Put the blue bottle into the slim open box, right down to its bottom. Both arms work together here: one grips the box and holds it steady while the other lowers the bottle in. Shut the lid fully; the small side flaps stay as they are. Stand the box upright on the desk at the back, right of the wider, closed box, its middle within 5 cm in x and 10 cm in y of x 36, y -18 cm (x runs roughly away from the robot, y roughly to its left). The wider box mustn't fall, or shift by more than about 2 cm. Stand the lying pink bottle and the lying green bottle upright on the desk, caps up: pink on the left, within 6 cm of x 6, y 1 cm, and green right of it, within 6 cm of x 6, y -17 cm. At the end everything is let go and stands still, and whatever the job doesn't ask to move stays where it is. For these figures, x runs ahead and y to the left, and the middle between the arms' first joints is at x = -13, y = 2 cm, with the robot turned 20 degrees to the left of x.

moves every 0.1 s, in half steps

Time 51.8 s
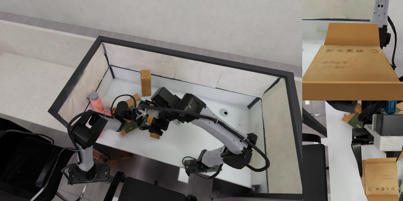C560 R507674322454588514534503594091 L512707334594499466466497406061

R518424527504514500500
R512440525504512500500
R507454523505510502500 L500492500
R508470519504508498500 L500484500
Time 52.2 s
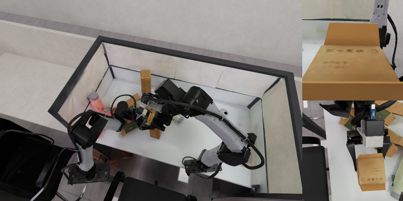C560 R510665324454587516537503593091 L512707334594499466466496406061

R505480517501508497500 L501462502
R502486514504506498500 L502442504
R501494513504506498500 L515422522505496496490
R503494512 L529406540511492489490
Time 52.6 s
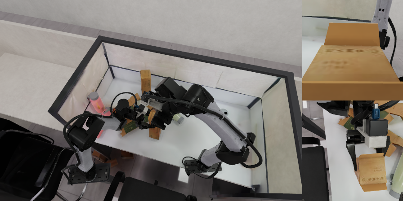C560 R510663324454587516538503592091 L513703335594501467467491406061

R503494512 L528416536513492488490
R503494512 L536428541507488491490
R503494512 L544434551504486494490
R503494512 L555428562505482491490
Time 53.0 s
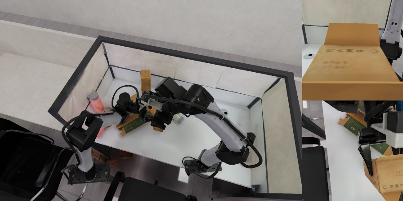C560 R510663325454587516538503592091 L517694343596499473473495404061

R503494512 L545448542506486493490
R502496510 L553462539502484495490
R501500508 L562466542500482496490
R500502506 L575456552502478495490
